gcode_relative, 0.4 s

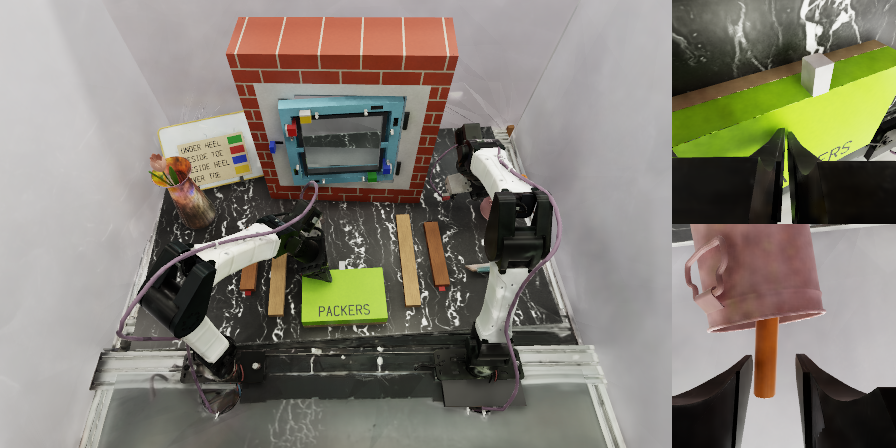R 443 -437 146, 21 -62 -75, 98 12 17, 35. L 214 49 63, 9 -45 -89, 3 -89 45, 0. Camera -179 -1 964, 52 3 -85, -1 -100 -4

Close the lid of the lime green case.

T1 G91 G1 X-0.5 Y-1.5 Z36.6 A0.0 B0.1 C0.0 S36.2
T2 G91 G1 X4.2 Y15.1 Z32.7 A1.6 B0.5 C-0.4 S40.0
